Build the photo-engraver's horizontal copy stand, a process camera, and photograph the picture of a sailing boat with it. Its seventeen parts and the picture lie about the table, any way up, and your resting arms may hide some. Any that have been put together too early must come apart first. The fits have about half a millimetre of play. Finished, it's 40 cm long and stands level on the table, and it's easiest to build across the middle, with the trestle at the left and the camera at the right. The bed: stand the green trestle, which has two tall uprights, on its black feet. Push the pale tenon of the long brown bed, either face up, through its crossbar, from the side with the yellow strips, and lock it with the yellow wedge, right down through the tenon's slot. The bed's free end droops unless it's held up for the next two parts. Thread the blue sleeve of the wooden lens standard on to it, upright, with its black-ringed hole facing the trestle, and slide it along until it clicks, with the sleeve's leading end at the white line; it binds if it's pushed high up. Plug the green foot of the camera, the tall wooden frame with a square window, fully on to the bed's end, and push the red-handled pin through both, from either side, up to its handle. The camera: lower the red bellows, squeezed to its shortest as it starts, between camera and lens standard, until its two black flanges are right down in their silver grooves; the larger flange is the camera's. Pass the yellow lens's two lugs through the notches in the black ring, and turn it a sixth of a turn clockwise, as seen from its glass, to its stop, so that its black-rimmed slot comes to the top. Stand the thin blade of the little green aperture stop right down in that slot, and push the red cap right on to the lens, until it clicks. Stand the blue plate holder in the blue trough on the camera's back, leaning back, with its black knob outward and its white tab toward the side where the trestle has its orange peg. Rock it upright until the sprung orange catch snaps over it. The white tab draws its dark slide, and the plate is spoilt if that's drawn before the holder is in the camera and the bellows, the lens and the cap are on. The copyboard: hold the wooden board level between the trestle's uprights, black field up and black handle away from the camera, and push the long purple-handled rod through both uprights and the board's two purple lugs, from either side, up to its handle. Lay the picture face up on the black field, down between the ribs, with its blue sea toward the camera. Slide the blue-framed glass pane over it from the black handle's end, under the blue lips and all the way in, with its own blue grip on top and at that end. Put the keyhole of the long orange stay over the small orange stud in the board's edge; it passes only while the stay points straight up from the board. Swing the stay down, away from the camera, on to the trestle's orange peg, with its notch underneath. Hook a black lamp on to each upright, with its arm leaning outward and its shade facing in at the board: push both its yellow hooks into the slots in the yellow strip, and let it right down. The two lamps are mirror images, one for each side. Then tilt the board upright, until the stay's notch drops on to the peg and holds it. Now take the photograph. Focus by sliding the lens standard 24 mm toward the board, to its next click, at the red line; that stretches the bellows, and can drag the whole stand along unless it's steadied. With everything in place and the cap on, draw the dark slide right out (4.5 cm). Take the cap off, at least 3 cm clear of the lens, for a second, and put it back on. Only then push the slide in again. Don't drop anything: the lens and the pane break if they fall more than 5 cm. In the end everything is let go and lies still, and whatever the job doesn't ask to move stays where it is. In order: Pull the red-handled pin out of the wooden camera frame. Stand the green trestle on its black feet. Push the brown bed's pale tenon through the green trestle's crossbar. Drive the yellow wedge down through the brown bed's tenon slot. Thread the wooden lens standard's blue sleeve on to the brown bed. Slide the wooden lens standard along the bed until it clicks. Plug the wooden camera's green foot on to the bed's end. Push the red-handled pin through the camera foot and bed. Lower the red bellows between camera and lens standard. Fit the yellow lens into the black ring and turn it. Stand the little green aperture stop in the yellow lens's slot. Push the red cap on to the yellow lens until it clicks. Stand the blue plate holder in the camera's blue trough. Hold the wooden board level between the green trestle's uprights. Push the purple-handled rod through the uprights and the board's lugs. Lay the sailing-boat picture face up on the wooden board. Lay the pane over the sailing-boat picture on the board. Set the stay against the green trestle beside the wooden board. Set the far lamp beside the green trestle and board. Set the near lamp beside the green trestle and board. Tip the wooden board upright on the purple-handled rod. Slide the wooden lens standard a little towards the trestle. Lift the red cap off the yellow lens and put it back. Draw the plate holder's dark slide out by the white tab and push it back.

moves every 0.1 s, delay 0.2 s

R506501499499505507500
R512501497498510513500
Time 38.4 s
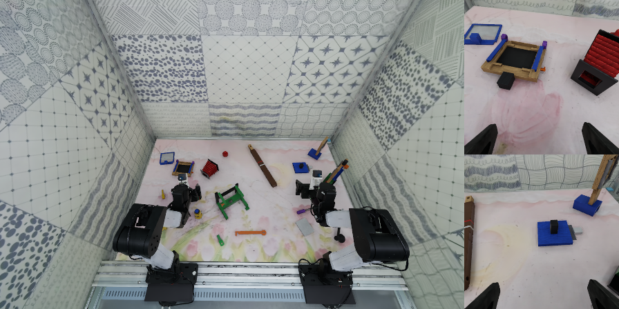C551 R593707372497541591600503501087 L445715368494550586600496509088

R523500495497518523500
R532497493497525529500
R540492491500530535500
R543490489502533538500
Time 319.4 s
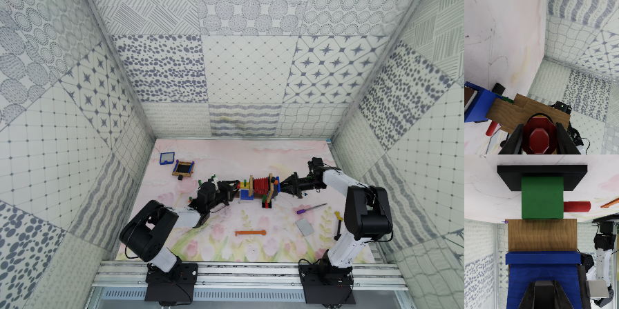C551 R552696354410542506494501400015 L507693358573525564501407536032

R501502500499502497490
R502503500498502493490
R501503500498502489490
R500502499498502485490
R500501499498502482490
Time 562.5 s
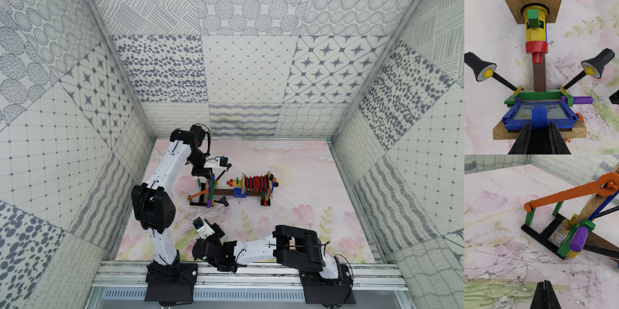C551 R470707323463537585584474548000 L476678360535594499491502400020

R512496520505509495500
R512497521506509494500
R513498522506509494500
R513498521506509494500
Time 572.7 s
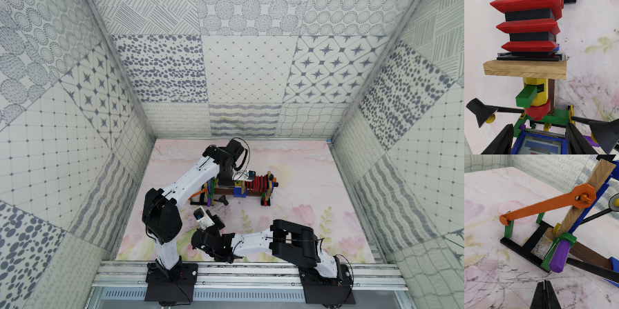C551 R472706332472534590587469539000 L497684357513596523492525403054

hold
R500498501
R500498501
hold
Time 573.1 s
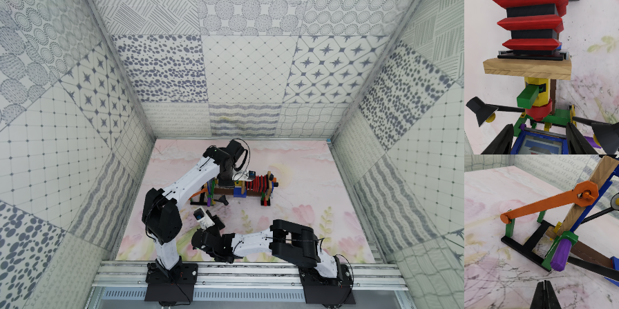C551 R472706332471534590586469539000 L497685357512596524493525404054

R500498501
R500498501
hold
R500498501
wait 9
L503506505500500497500
L506511509500501495500
L506512509500501495500
L506513509501501496500
L503514510
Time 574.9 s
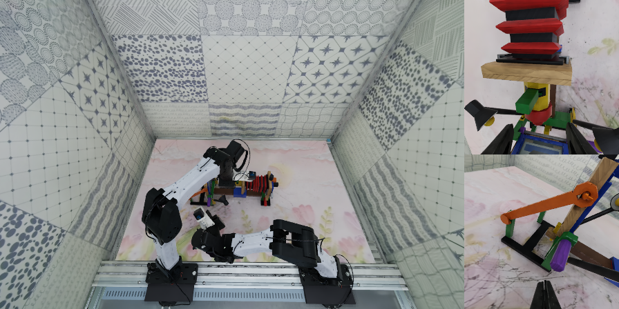C551 R472706332471534590586469539000 L498687358515596524493525404055

L501516509500500499500
L501512509
L500513508
L500515506499500501500
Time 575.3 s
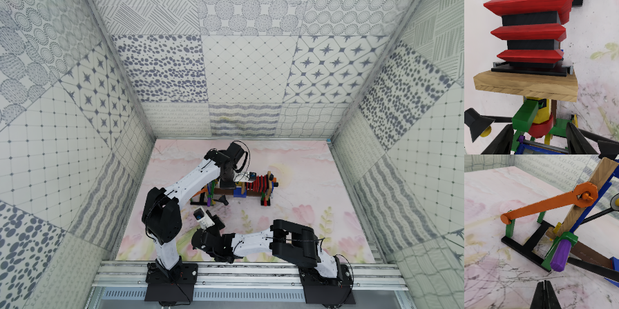C551 R472706332471534590586469539000 L499689359517595525493527404055

L499518505
L499518505497500502500
L499517505497500502500
L499516505497500502500
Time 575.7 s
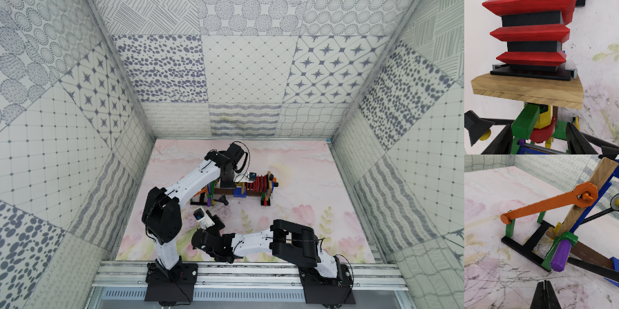C551 R472706332471534590586469539000 L499690359517595525493527404055

L498514505
L498513505
L498512505
L498512505
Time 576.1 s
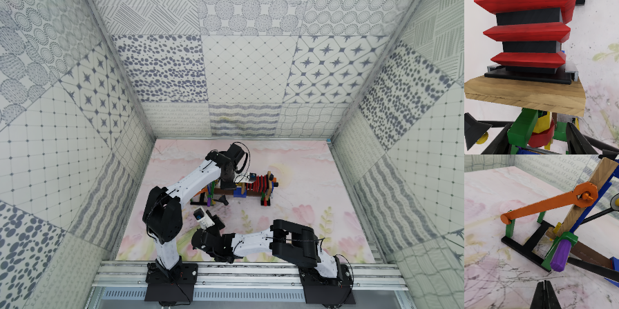C551 R472706332471534590586469539000 L499691359516596525493526404055

L499511504
L500506503
L501501502
hold
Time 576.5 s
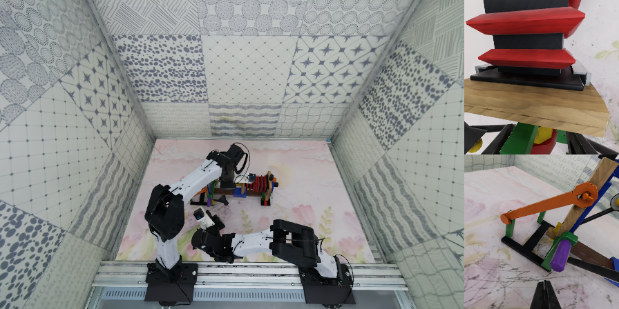C551 R472706332471534590586469539000 L499695360514596523493524403055

hold
L500498501503499499500
L499498501506498500500
L498498500508497500500
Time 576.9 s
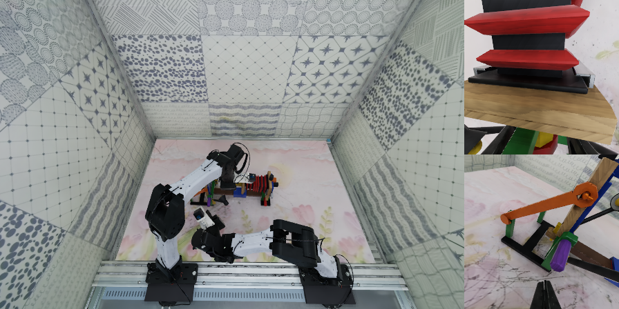C551 R472706332471534590586469539000 L499695360515596523493524403055

L497494500510496501500
L498486502510496500500
L501483503509497499500
L501485502507498499460
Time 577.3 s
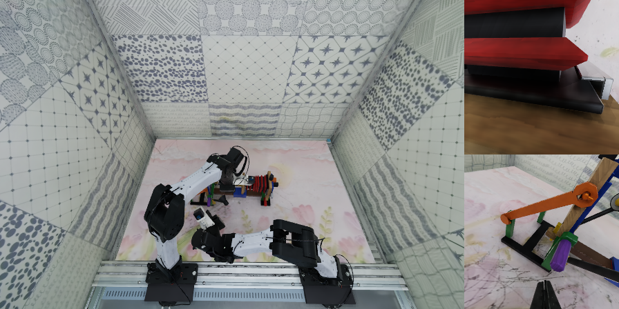C551 R472706332471534590586469539000 L497698360513596527494528404055

L500488500505498499460
L499489498504498499464
L499489498504498499469
L500490498503499499469
